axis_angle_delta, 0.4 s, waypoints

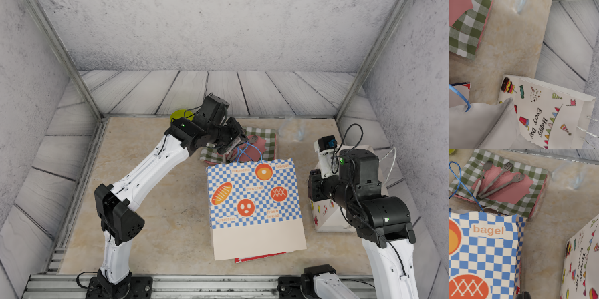R 234 -263 360, 72 15 -68, 21 -98 0, 0. L 391 -88 304, 35 -70 -62, 22 -59 78, 4. Camera -102 -17 959, 57 -1 -82, 0 -100 1

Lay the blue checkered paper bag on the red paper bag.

right position: 0.0 0.0 0.0; rotation: 0.12 -0.85 -0.51 0.1
left position: -1.0 -0.2 -0.1; rotation: -0.49 0.84 0.24 3.6; gripper: 0.0
